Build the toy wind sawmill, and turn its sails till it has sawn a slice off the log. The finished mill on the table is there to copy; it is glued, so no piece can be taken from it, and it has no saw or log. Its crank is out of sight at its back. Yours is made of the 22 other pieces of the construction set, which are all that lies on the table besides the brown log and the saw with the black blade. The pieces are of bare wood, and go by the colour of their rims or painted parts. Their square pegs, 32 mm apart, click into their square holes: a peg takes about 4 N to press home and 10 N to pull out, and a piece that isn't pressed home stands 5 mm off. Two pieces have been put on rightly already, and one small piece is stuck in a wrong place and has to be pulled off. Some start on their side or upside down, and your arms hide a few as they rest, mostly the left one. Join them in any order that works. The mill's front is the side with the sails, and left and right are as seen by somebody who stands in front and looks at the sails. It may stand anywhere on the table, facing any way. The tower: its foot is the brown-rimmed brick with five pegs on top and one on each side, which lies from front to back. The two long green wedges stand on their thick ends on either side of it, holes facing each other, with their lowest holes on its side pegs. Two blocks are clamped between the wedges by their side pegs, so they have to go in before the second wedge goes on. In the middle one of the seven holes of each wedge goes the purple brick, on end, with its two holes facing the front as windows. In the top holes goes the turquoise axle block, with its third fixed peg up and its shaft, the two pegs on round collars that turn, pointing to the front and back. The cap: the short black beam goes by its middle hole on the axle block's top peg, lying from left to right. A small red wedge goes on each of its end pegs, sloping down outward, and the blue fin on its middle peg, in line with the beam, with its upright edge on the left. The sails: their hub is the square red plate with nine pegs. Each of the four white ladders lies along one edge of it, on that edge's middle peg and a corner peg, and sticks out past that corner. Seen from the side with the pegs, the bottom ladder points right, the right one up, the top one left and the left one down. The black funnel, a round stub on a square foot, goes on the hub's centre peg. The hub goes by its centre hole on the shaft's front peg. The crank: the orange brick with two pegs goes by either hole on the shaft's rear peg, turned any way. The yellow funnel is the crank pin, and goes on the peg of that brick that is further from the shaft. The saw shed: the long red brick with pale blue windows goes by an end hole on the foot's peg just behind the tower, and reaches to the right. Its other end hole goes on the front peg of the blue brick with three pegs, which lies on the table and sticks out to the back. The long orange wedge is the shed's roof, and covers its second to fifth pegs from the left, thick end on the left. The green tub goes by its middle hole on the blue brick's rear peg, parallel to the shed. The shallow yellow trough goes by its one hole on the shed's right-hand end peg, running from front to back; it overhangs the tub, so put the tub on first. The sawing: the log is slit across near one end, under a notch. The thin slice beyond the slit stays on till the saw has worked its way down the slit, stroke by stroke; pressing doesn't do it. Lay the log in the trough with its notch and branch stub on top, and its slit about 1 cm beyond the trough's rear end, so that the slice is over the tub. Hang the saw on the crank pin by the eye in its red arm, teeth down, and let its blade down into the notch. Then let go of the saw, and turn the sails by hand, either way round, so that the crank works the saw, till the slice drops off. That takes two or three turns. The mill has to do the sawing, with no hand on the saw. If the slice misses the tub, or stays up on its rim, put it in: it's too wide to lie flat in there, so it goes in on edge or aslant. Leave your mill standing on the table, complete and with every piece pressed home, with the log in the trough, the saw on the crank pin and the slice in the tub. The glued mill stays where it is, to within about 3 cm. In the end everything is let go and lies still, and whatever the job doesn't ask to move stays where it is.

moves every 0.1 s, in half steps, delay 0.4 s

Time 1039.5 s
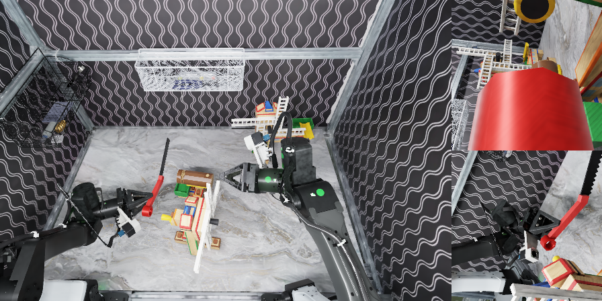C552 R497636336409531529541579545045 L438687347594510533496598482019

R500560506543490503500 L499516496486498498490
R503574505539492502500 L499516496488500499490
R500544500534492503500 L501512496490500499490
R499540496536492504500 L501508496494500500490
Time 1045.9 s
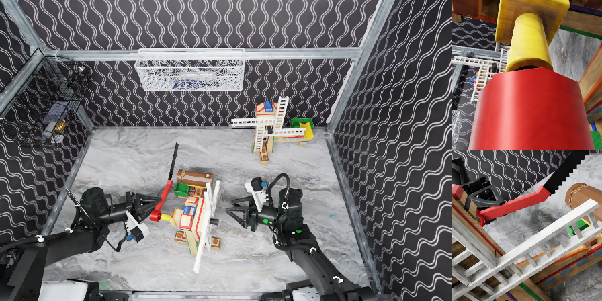C552 R500679335407516534538545581045 L445687344594510532497597478019

L506498502
L506498502
L508498502
L508498502
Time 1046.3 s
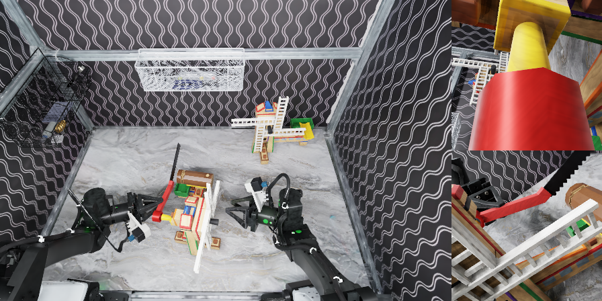C552 R500679335407516534538545581045 L446687344594511532497597478019

L508498502
L506500502
L508500502
L508500502
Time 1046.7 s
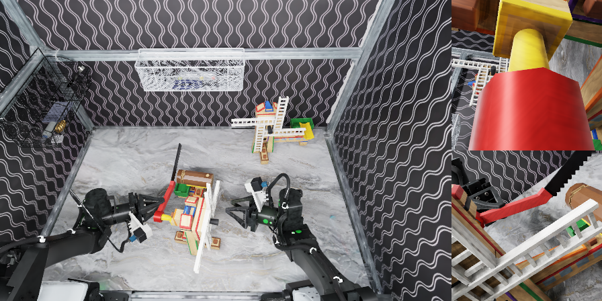C552 R500679335407516534538545581045 L447687344594511532497597478019

L508500500
L506502502
hold
hold
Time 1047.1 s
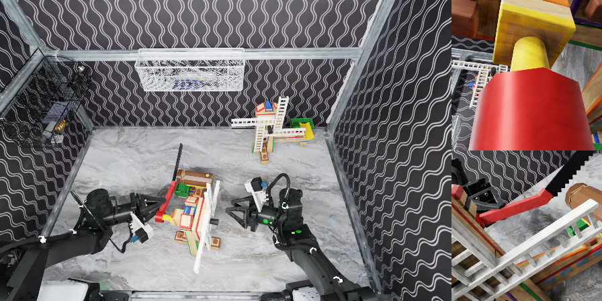C552 R500679335407516534538545581045 L448687343594510532497597478019

hold
hold
hold
hold
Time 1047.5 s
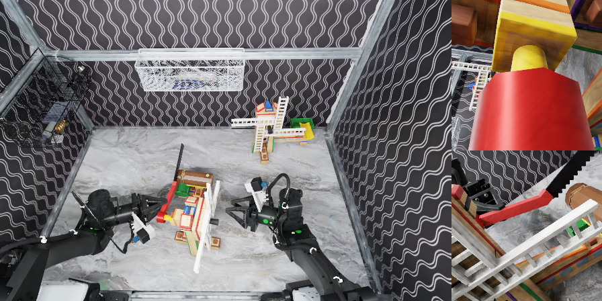C552 R500679335407516534538545581045 L449687343594511532497597478019

hold
hold
hold
hold
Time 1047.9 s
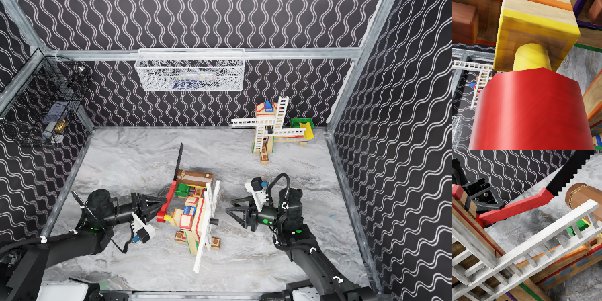C552 R500679335407516534538545581045 L449687343594510533497598479019

hold
hold
L504498499
L509498498
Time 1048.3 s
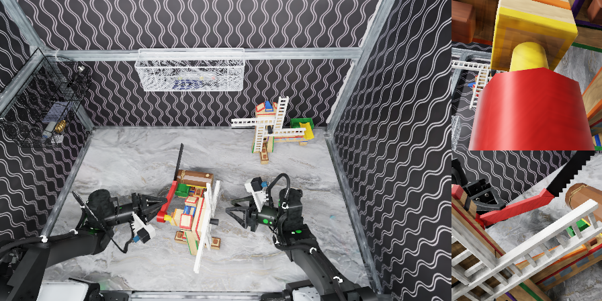C552 R500679335407516534538545581045 L449687344594510533497598478019

L513498499
L513498499
L510498501
L508498502
L508498502
L508498502
L508498502
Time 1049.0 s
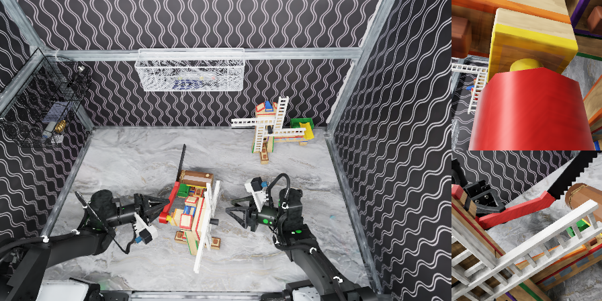C552 R500679335407516534538545581045 L451688343594511532496597478019

L506498502
L504498501
L504496501
L502496501
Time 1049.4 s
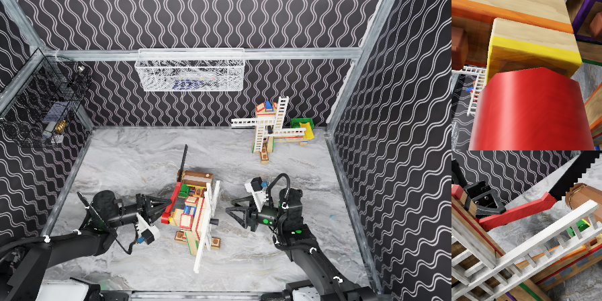C552 R500679335407516534538545581045 L453688343594511532496597478019

L501498502
hold
hold
hold
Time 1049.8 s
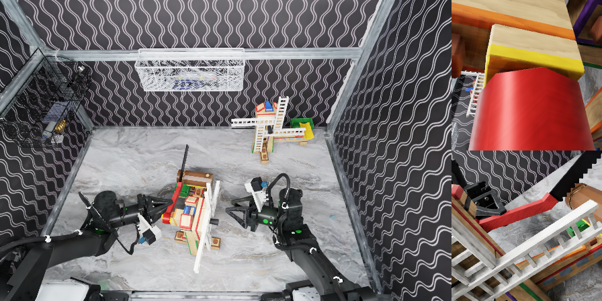C552 R500679335407516534538545581045 L454688342594511532496597478019

hold
L498498499499500498490
L496500501495500497490
L496504501492500498490
L496506499492500500490
L497506497492500500490
L497508497491502502490
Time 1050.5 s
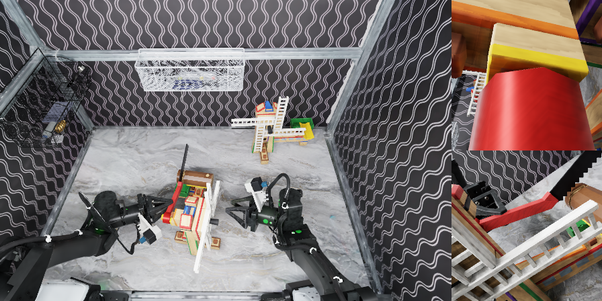C552 R500679335407516534538545581045 L454687343594511533497597478019

L497508497491502502490
L497508497491502502490
L499504498491502502490
L498502499494502500490
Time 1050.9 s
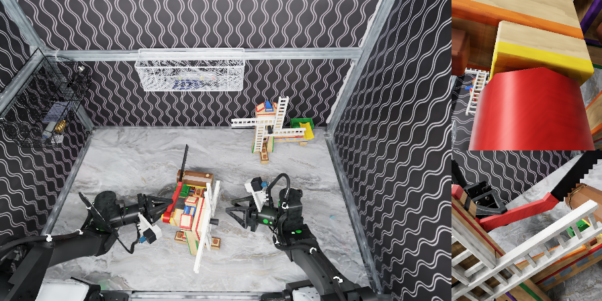C552 R500679335407516534538545581045 L454688343594511533498597476019

L498502499494502500490
hold
hold
hold
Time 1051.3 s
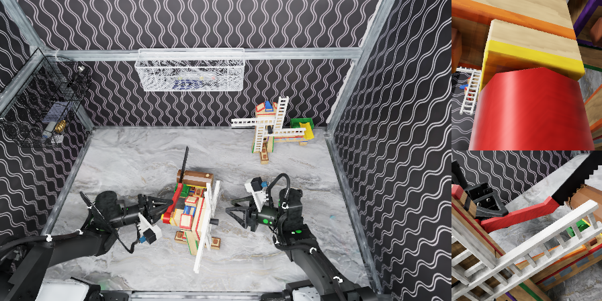C552 R500679335407516534538545581045 L454689343594512532497596473019

L499502498496500501515
L501502498498500501515
L501502498498500501514
hold
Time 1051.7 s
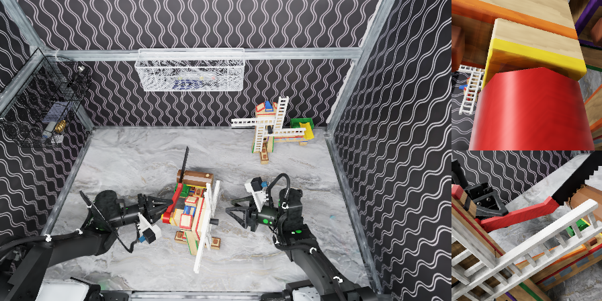C552 R500679335407516534538545581045 L454688343594512532497596472019

L499494502
L499494502
L496494499
L490494497
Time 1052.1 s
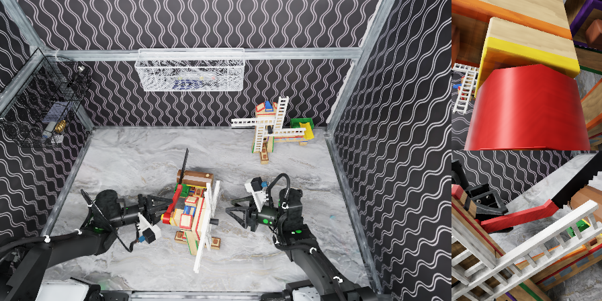C552 R500679335407516534538545581045 L454690342594514531496595469032

L485494496
L481498493
L482504489
L483508487
L479510484
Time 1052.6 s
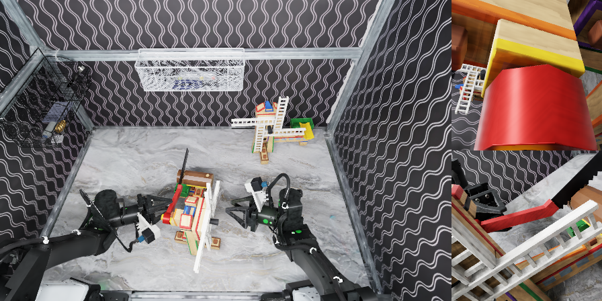C552 R500679335407516534538545581045 L453688342594513532497595470033

L478512482
L477512479
L479516478
L485520479495504503500
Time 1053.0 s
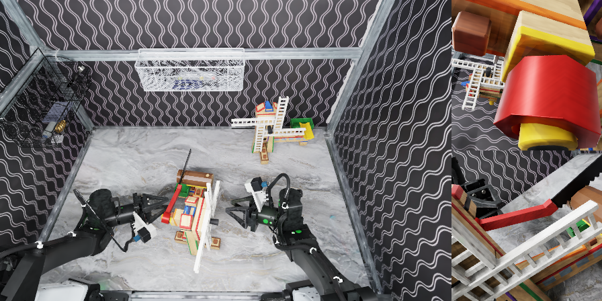C552 R500679335407516534538545581045 L450687342594512532497596471033

L486522482493504502500
L486520484493502502500
L481518485
L481514485
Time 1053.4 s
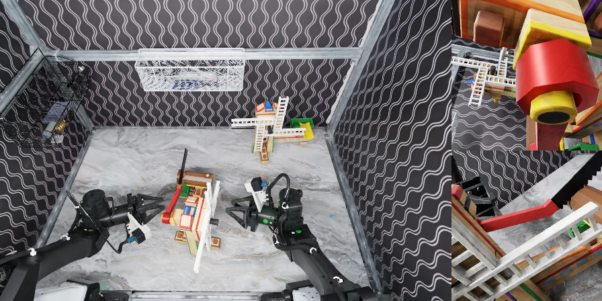C552 R500679335407516534538545581045 L447685341594511533498596473033

L485516486
L492520485
L497520487
L499518489
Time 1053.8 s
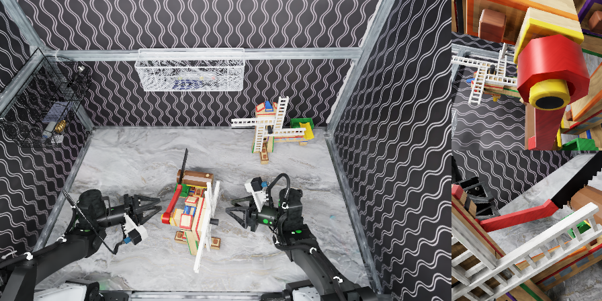C552 R500679335407516534538545581045 L444685341594512533498596472033

L498518491
L498516491
L498516491
L500512494
